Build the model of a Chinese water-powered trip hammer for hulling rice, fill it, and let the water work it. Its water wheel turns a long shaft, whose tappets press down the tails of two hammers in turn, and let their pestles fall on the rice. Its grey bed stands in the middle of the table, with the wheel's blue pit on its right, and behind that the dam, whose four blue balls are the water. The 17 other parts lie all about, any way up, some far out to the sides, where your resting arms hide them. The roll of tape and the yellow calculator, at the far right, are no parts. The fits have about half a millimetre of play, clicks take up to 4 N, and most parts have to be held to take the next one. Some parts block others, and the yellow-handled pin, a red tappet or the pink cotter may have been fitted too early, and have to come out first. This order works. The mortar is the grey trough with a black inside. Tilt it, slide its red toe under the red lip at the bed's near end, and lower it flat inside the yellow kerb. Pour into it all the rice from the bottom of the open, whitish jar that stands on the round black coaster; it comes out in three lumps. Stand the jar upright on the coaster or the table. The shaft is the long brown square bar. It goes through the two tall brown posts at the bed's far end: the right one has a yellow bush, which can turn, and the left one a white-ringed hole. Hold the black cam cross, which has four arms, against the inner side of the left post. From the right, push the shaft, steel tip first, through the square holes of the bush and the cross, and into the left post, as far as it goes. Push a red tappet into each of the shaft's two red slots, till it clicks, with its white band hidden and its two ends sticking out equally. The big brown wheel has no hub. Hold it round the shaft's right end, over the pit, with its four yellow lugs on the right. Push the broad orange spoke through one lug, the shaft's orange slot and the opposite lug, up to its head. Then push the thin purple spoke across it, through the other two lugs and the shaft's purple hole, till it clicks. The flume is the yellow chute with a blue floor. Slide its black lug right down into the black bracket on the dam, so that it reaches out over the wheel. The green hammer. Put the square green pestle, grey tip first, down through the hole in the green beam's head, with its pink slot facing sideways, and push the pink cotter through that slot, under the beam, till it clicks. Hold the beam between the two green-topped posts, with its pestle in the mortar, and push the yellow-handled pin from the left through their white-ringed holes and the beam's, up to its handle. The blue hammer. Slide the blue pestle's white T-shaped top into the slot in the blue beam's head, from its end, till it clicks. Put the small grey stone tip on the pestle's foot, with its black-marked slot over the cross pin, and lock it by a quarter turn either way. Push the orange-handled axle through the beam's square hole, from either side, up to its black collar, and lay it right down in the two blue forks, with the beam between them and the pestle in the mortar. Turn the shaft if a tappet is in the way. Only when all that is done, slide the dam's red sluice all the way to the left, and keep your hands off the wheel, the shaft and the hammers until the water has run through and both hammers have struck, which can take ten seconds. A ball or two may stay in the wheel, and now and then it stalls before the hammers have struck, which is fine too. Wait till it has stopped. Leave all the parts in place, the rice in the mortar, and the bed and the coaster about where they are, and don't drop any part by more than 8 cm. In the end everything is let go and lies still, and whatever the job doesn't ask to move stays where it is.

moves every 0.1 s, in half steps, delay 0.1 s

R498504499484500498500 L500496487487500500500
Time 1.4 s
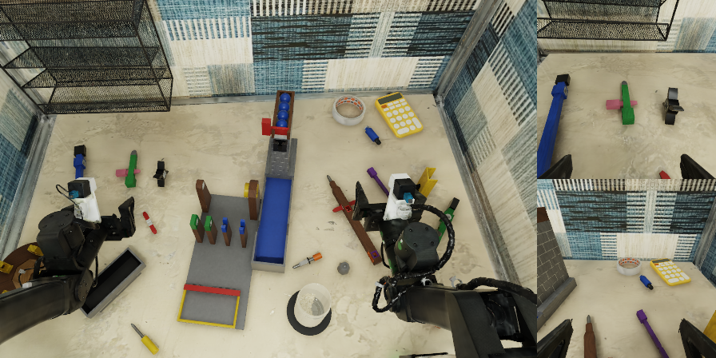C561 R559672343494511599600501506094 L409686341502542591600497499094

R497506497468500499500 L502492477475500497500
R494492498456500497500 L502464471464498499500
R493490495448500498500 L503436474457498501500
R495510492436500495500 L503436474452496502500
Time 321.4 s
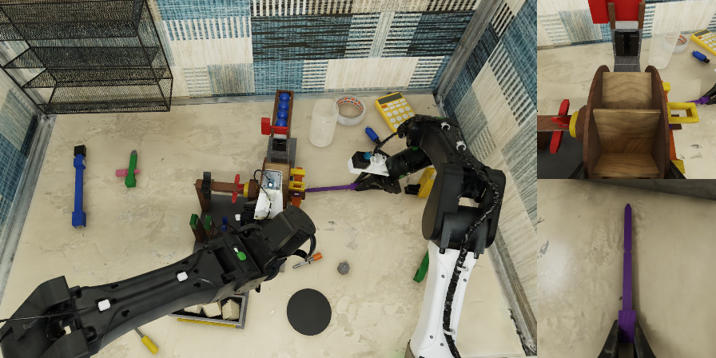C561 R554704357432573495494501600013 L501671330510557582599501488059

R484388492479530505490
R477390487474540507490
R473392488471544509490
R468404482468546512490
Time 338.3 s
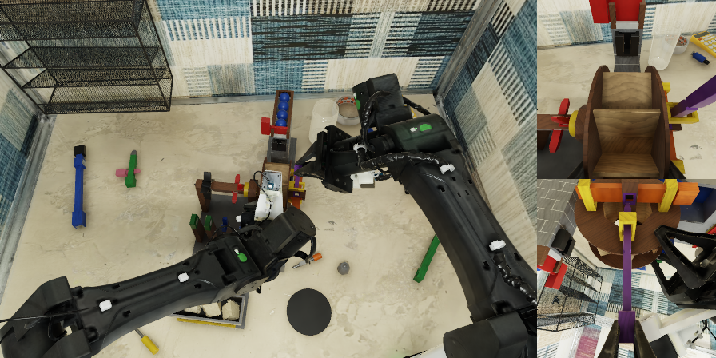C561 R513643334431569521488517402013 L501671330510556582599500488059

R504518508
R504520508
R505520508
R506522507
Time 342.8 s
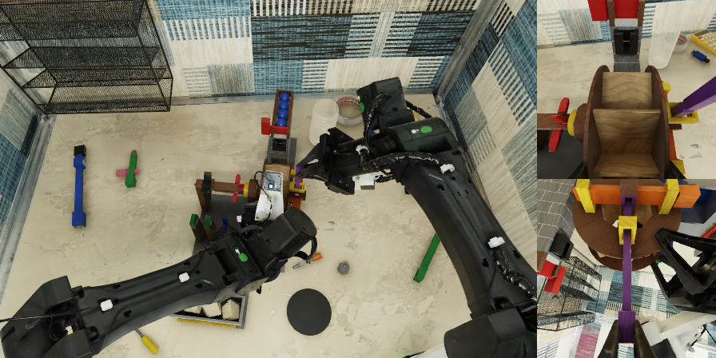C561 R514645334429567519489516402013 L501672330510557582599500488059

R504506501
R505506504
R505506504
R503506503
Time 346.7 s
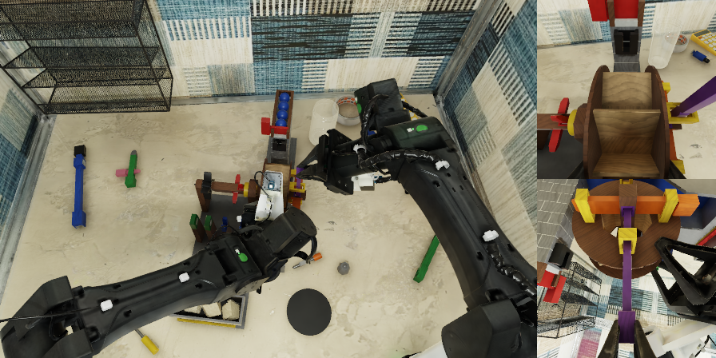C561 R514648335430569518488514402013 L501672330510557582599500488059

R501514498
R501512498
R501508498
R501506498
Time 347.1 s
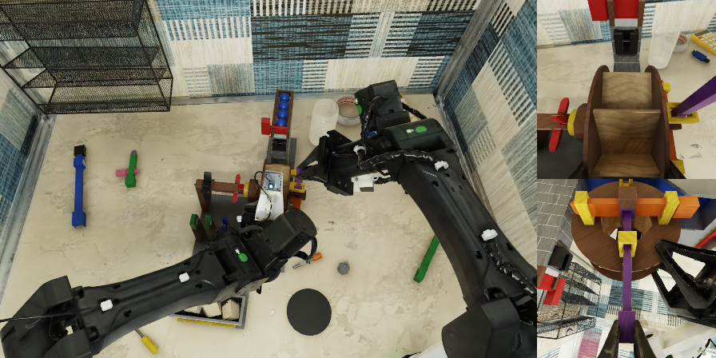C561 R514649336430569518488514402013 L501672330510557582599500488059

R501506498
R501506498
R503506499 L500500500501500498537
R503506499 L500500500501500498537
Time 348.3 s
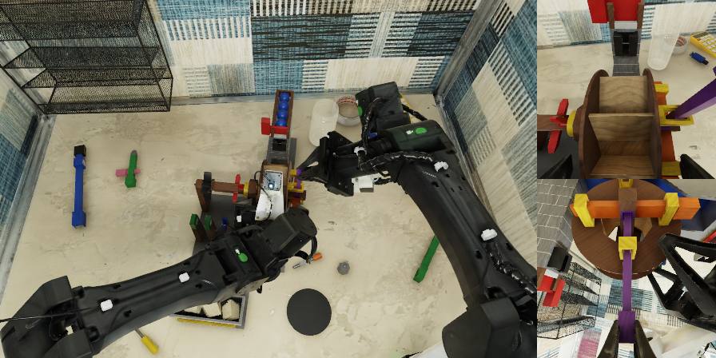C561 R514649335429568518489514402013 L501671330510556582599500488094

L483470447
L484462445500498500500
L484472462
L488468457500498500500
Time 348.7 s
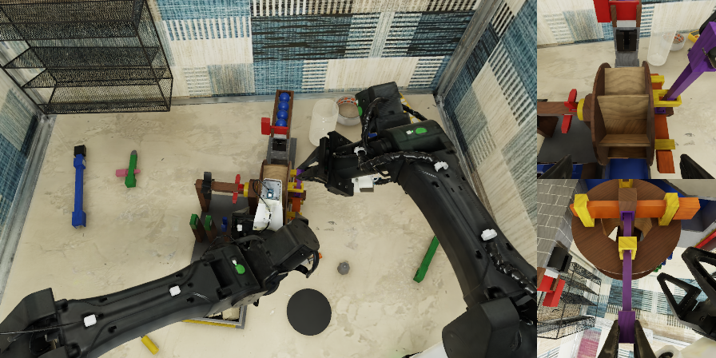C561 R514649335429568518489514402013 L500668324509557582599501488094

L494460447501502498500
L498460454
L496466471
L490482492
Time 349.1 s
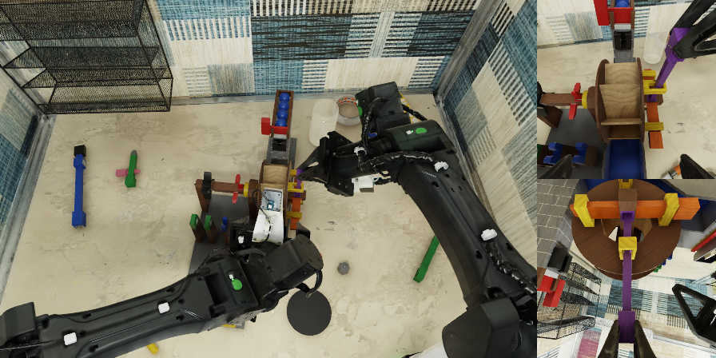C561 R514649335429568518489514402013 L501663317511557582599500487094

L492492497
L492492497
L494492498
L494492500
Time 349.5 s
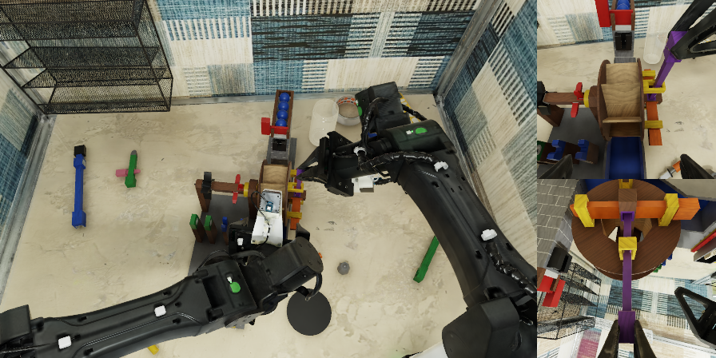C561 R514649335430569518489514402013 L500663316510557582599501487094

L496492500
L498494499
hold
hold
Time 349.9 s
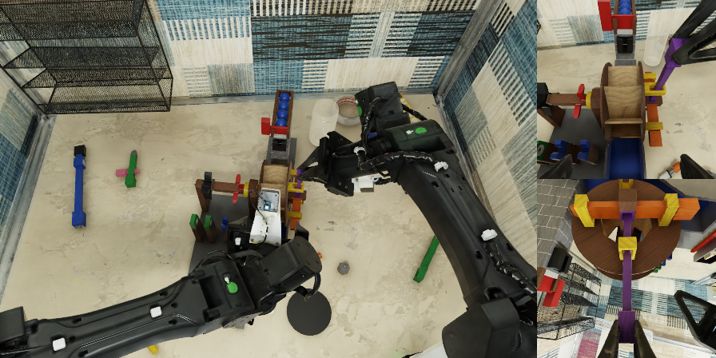C561 R514649335430569518489514402013 L500662316511556582599500487094

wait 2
R499502504
R498506506503500503490
R498510506
R499516504
R499522504
R498526506
R498530506
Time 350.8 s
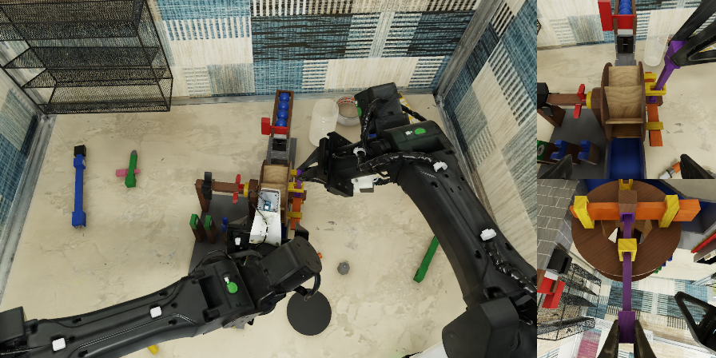C561 R514650336430569518489514402013 L500662316511556582599500487094

R498530506
R500500500500500500490
R500500500
hold
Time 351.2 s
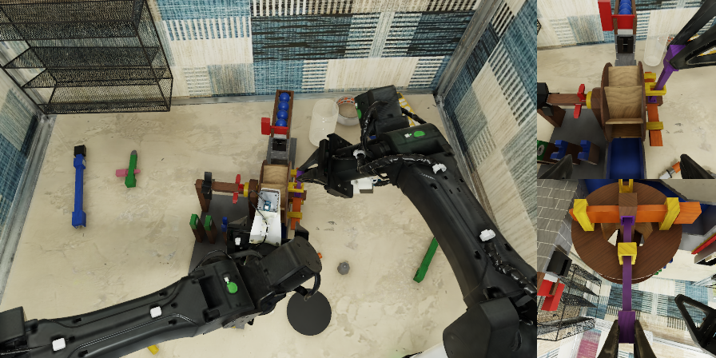C561 R514651336430569519488515402013 L500662316511556582599500487094

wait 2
R499504502
R499510502499500497490
R500514500
R498520499
R501520503
R501524503
R502528505
R502530505
R502534505
R502538507
R500542504
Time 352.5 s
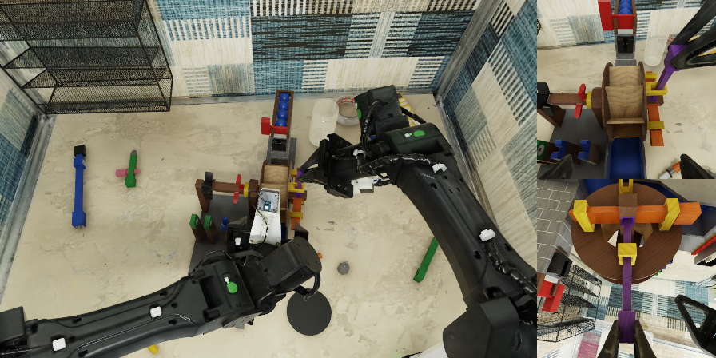C561 R514651336430569519488515402013 L500662316511556582599500487094

R500546504
R500542504
R501534503
R501530503
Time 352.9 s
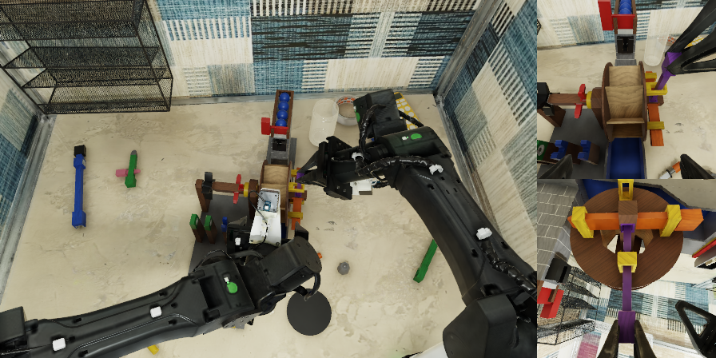C561 R514653336430569519488515402013 L500662316511556582599500487094

R502526501
R502526501
R502524501
R502522501
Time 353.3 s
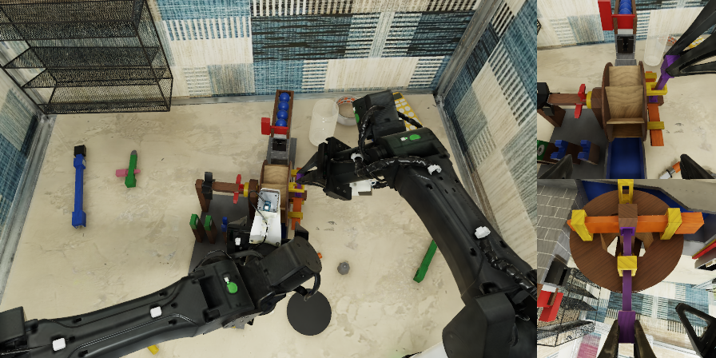C561 R514655336430569519489515402013 L500662316511556582599500487094

R502516501
R501510498
R501506498
hold
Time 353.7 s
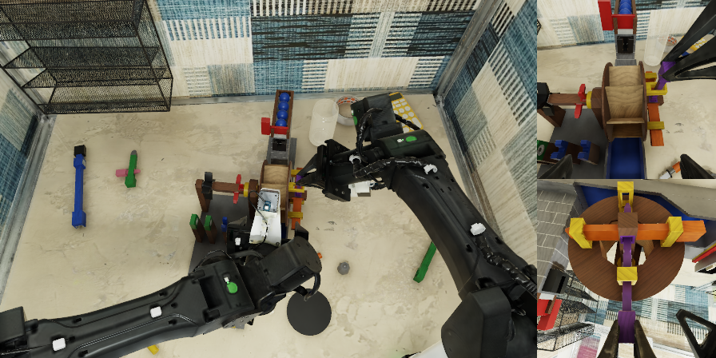C561 R514657337431570518489515402013 L500662316511556582599500487094

R501500496
R501498496
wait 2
R501502503
R500508504502502501490
R500508504
R500512504
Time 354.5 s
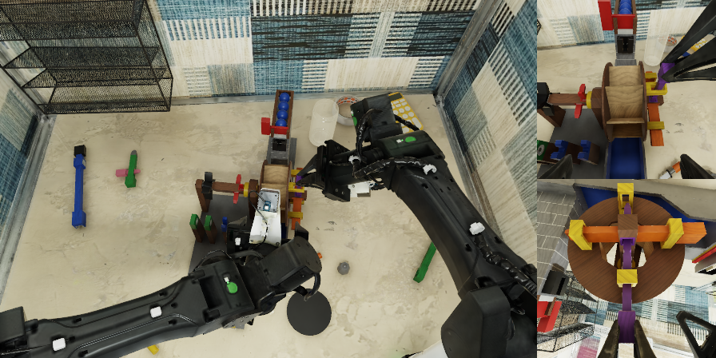C561 R514658337431570518489515402013 L500662316511556582599500487094

R500512504
R501514503
R503516503
R503516503498502499490
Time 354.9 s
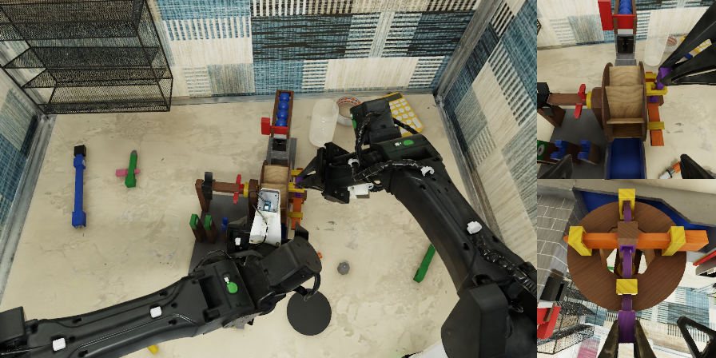C561 R515660337430569519489515402013 L500662316511556582599500487094

R503518503
R504520501
R506524502496502499490
R505524504497502497490
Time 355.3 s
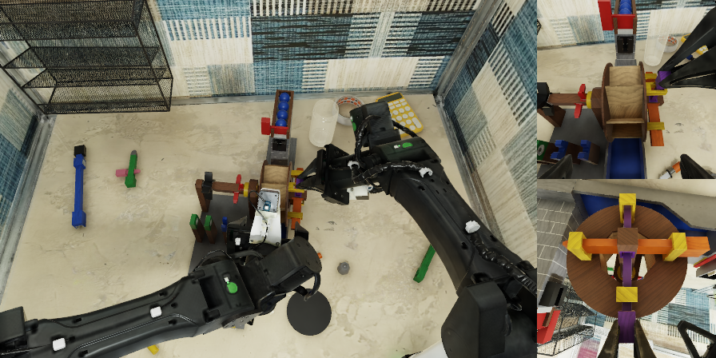C561 R515661337430569519489515402013 L500662316511556582599500487094

R508524503495502496490
R508526501494504493490
R509526499494504493490
R511530500492504493490
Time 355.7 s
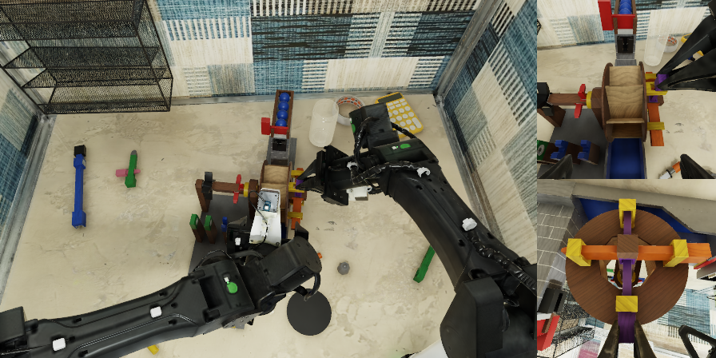C561 R515663337430569519488515402013 L500662316511556582599500487094

R511536498492504493490
R511540498490504492490
R511540498490504492490
R511538498491504490490
R510538497491504490490
R510538497491504490490
R511540498491504490490
R511538498491504490490
R510538497491504490490
R510538497491504490490
R510540497491504490490
R510538497491504490490
R501526503507504492490 L483496489
R491514507525502495490 L465490479499498502500
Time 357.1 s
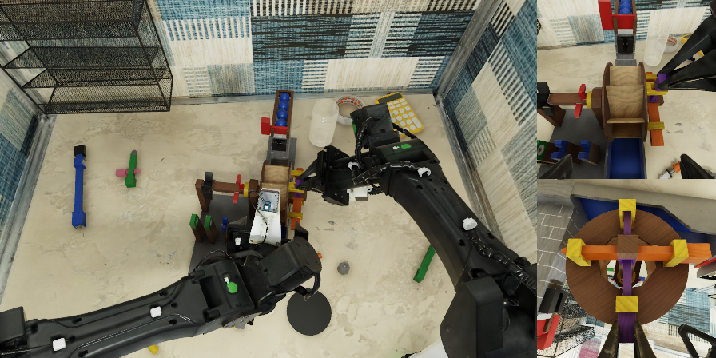C561 R515663337429568519488515402013 L499662316510556582599500487094

R486506503536502494490 L450480469
R482496504544502495490 L442458466
R480494503547502494490 L447448465505500491500
R480490503550502497490 L452450467505500491500
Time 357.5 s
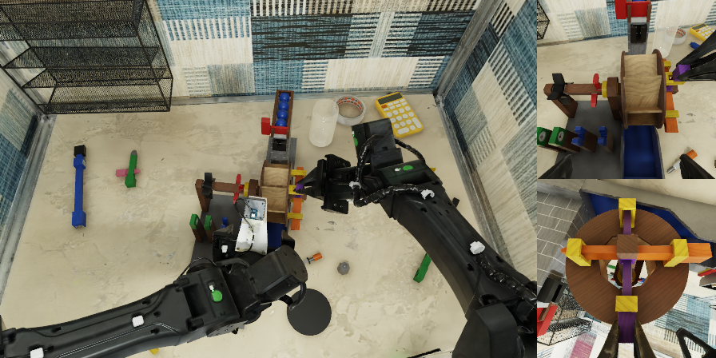C561 R515663335430566529488529405013 L492662312509558581599502488094

R480490503552500498490 L470466478504500495500
R480488501554500499490 L483478487
R478490501554498499490 L493486495
R479490499556498497490 L495488496
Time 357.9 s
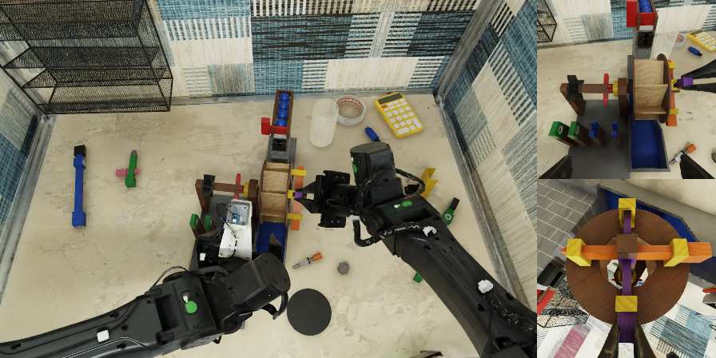C561 R514665332433561543488548413013 L488659309510557581599501487094

R479492499545496500490 L495486496
R480492501532496499490 L495486496
R480492501523494500490 L496488499
R481494499519494501490 L498492499
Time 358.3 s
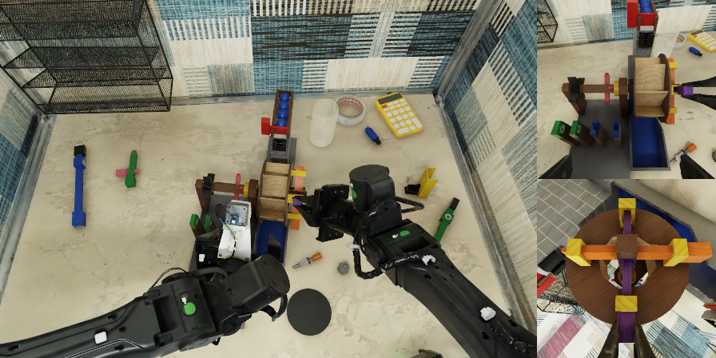C561 R514666330434555552489562422013 L487658309510557582599501487094

R481498495516494502490
R481500493515494501490
R481500495513494500490
R481498495508492501490
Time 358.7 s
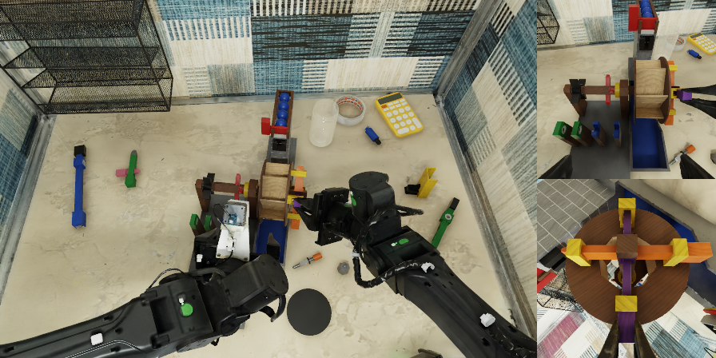C561 R514667329435552555490566425013 L487657309510556582599500488094

R482498498506492502490
R482498498506492502490
R482498498506492502490
R482498498506494502490
R482498498506494502490
R482498498506492502490
R482496498506492502490
R481496493510492502490
R481496489515494501490
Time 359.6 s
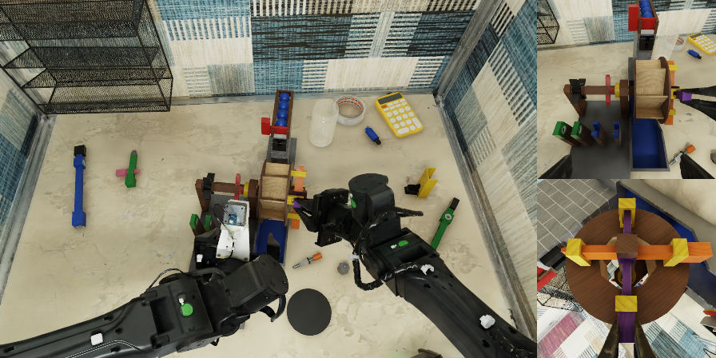C561 R513667329435552555490566426013 L487657309510556582599500488094

R481496489515494501490
R482494491510494502490
R483494494506492502490
R483492494506492502490
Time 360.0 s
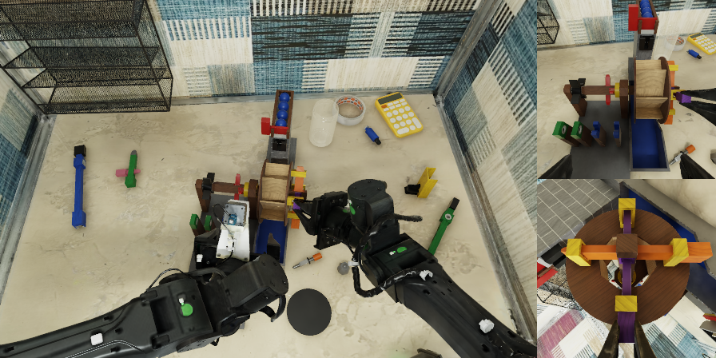C561 R513667328436550558490570429013 L487657309510556582599500488094

R483492494506492502490
R483492494506492502490
R483492494506492502490
R483492494506492502490
R483492494506492502490
R483492494506492502490
R479488492501492503490
R475486493499492504490
R475486493499492504490
R477486494499492504490
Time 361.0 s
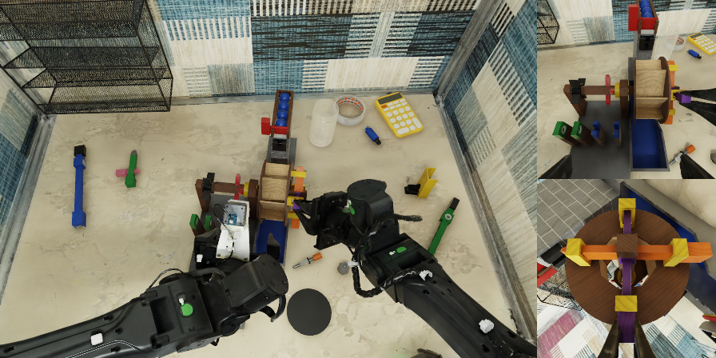C561 R513667328436550558491570429013 L487657309510556582599500488094

R477486494500492504490
R477486494500492504490
R477486494500492506490
R477486494500492506490
R477486494500492506490
R477486494500492506490
R477486494500492506490
R477486494500492506490
R489492496501496503490
R500498500502500501490
R498498499502500501538
R498496499500500500538
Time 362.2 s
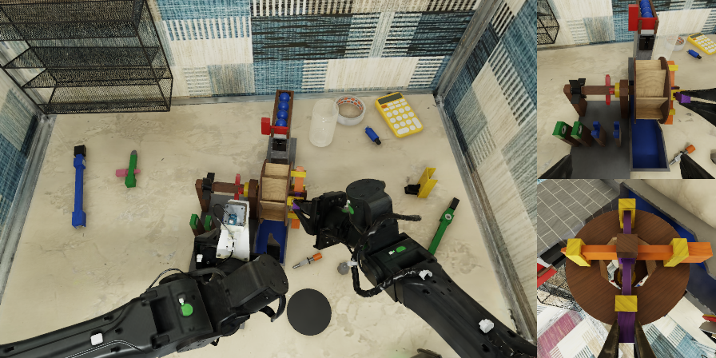C561 R513668328436551558491570429017 L487657309510556582599500488094

R496496499501498503527
R495486502
R494480504507498505500
R496478505509500505500
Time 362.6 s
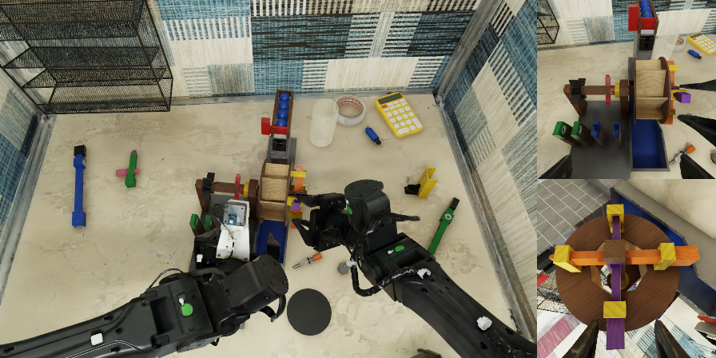C561 R513670328437554556492567426049 L487657309510556582599500488094

R503480497507498505500
R510480489506496502500
R527470480508492503500
R539460474511488504500
R545476489508478512481
R536498501505464521481
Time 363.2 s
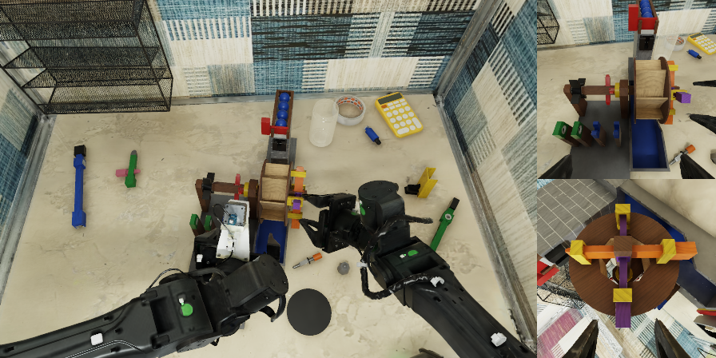C561 R518666326434550556491569428045 L487657309510556582599500488094

R524528515497456525471
R510538519498448529480
R502526529503448531478
R504504540512454532488
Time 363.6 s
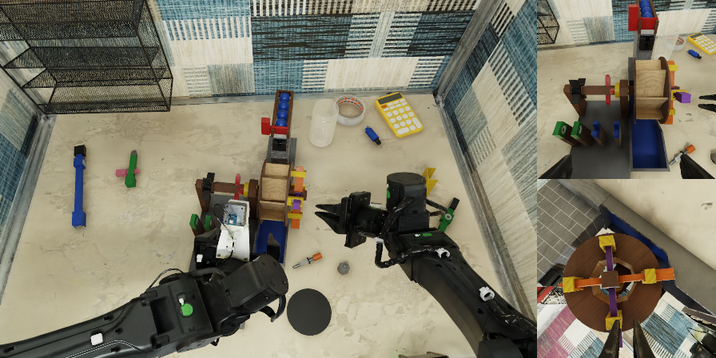C561 R525676329422547542493560420007 L487657309510556582599500488094

R500480534518464526500
R502482529516474519500
R504488523512482515500
R509498527505488510500
